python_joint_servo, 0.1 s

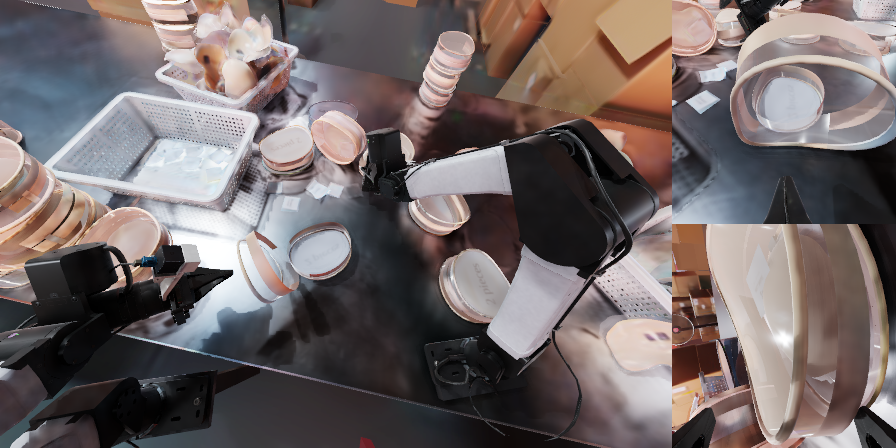R joints 21 119 65 17 25 106, 513 -189 64, 83 -13 -55, -54 7 -84, 93. L joints 3 55 12 -7 60 44, 198 172 105, 37 -85 -38, -92 -40 1, 0. Camera 59 10 530, 47 -12 -87, -12 -99 7
right.servo_j([0.368, 2.070, 1.137, 0.289, 0.438, 1.853])
right.gripper.move(0.093)
left.servo_j([0.045, 0.954, 0.212, -0.114, 1.044, 0.760])
left.gripper.move(0.000)

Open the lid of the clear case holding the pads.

right.servo_j([0.352, 1.995, 1.182, 0.167, 0.418, 1.846])
right.gripper.move(0.095)
